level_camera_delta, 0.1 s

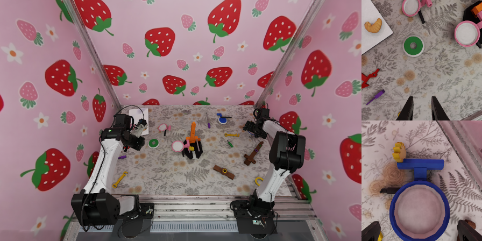R 493 827 574, 20 89 41, 86 4 -51, 95. L -217 683 403, 22 89 39, 90 -3 -44, 24. Camera 886, -1 78 63, 100 1 0

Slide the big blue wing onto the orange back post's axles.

R503496503501502500501 L500500500500500500499
